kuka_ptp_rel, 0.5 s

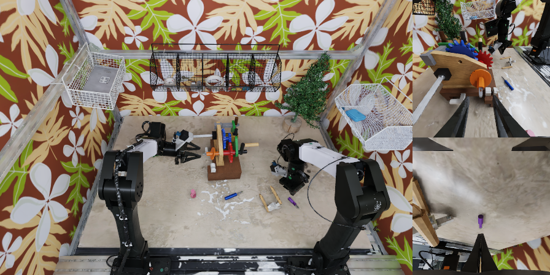R joints 10 104 69 -68 7 -23, 263 -274 58, -21 -16 -96, 57 -82 1, 0. L joints -3 114 75 -22 74 61, 399 116 154, 6 -97 -25, -100 -6 -1, 36. Camera -125 85 874, 64 -1 -77, -1 -100 0

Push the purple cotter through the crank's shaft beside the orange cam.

R: PTP_REL {A1 -1.06, A2 1.62, A3 -3.91, A4 5.22, A5 0.01, A6 -1.05}
R: GRIP(32.0)
L: GRIP(36.1)
